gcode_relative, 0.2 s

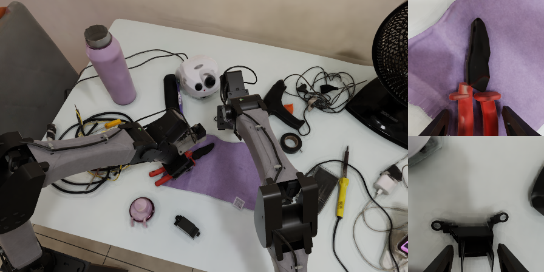R 530 -54 42, 44 6 -90, 25 -97 5, 53. L 366 60 23, 28 -28 -92, -64 -77 4, 66. Camera 83 -87 772, 45 13 -89, 28 -96 0

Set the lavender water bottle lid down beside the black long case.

T1 G91 G1 X-0.4 Y0.0 Z-0.1 A0.0 B0.0 C0.0 S53.8
T2 G91 G1 X0.7 Y0.1 Z0.3 A0.0 B0.0 C0.0 S66.3
